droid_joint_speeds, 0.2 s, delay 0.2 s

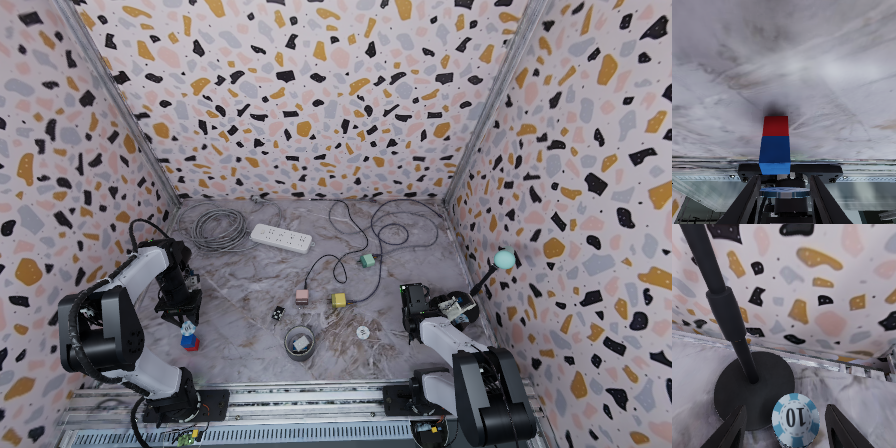R joints 5 67 17 -13 65 66, 199 -442 93, 26 -90 -35, -96 -26 -3, 59. L joints 8 93 63 -81 0 4, 188 333 90, -34 -5 -94, 8 -100 3, 38. Camera -135 -52 887, 65 -4 -76, -3 -100 3

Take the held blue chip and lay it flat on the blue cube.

[0.00, -0.01, 0.00, -0.02, -0.01, -0.01, 0.38, 0.00, 0.00, -0.01, 0.01, -0.01, 0.00, 0.65]
